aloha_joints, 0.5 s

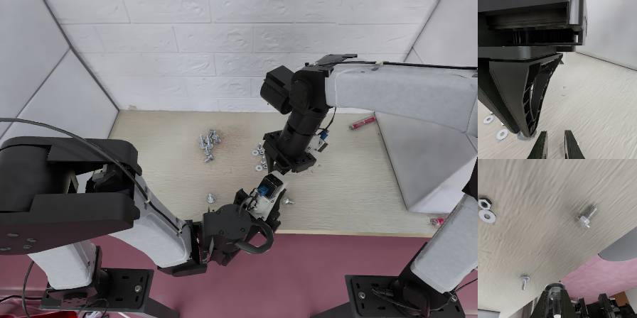R joints 40 103 79 -64 -18 97, 223 -56 96, -17 26 -95, -84 -55 0, 12. L joints -77 107 27 70 -36 -1, 185 -62 94, 75 -65 -15, -66 -74 -9, 17. Camera -85 12 569, 60 3 -80, 3 -100 -1
[-1.349, 1.870, 0.467, 1.215, -0.630, -0.020, 0.18, 0.695, 1.791, 1.382, -1.125, -0.313, 1.691, 0.13]

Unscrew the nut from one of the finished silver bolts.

[-1.329, 1.940, 0.538, 1.231, -0.587, 0.015, 0.17, 0.530, 1.613, 1.292, -1.256, -0.512, 1.477, 0.00]
